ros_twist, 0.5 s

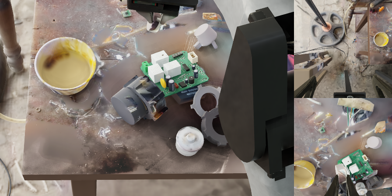R 429 -100 101, 6 -6 -100, -16 -99 5, 14. L 275 269 305, 46 -1 -89, 0 -100 1, 93. Camera 1 -12 712, 44 -10 -89, -4 -99 9

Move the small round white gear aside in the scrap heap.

right_twist: {linear: {x: 0.012, y: 0.018, z: -0.099}, angular: {x: -0.08, y: 0.05, z: 0.26}}
right_gripper: {position: 0.007}
left_twist: {linear: {x: 0.000, y: 0.000, z: 0.000}, angular: {x: 0.00, y: 0.00, z: 0.00}}
left_gripper: {position: 0.093}
